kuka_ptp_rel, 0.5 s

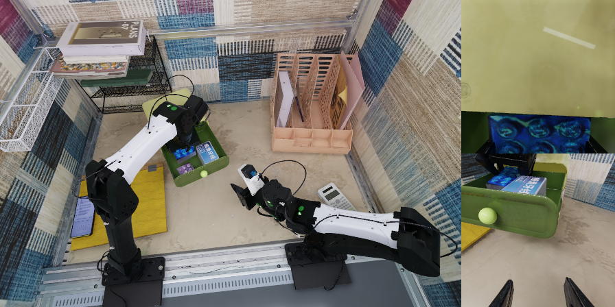R joints 59 51 18 14 20 6, 215 -70 173, 75 58 -32, 61 -79 1, 50. L joints -35 112 109 -76 -24 -55, 373 123 195, 37 22 -90, 37 -92 -7, 66. Camera -150 -21 901, 55 -3 -84, -10 -100 -2

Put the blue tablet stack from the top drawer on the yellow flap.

R: GRIP(50.4)
L: PTP_REL {A1 1.27, A2 -8.60, A3 -0.64, A4 -3.97, A5 -2.07, A6 -5.85}
L: GRIP(24.3)
